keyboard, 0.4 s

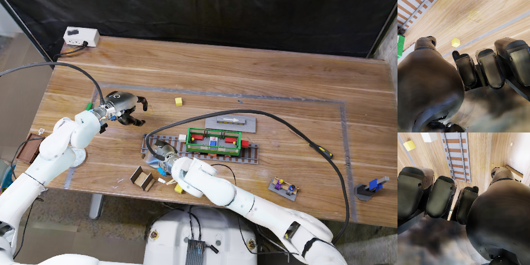R -133 1009 363, -15 99 1, 65 10 -75, 34, tips 34 -136 244, 36 -181 245, 32 -137 144, 51 -142 133, 63 -144 118. L -195 976 539, 35 94 4, 3 -6 100, 37, tips -43 142 236, -43 189 236, -17 148 143, 1 156 132, 19 161 122. Camera 1135, 0 90 44, 100 0 0

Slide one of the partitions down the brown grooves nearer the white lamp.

R> a79 f9 s24 i5 q13 l5 x2 L> z3
